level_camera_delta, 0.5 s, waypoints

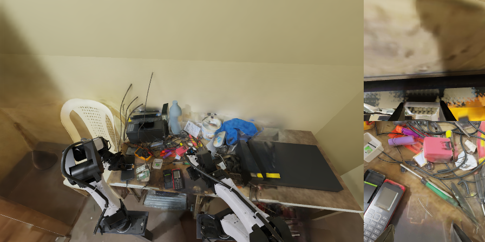R 44 735 359, -36 74 56, 84 0 54, 58. L -355 817 405, 43 90 2, -8 1 100, 35. Camera 845, -1 72 69, 100 2 0

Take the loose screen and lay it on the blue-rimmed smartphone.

R501503499499500499501 L499501500500500500519
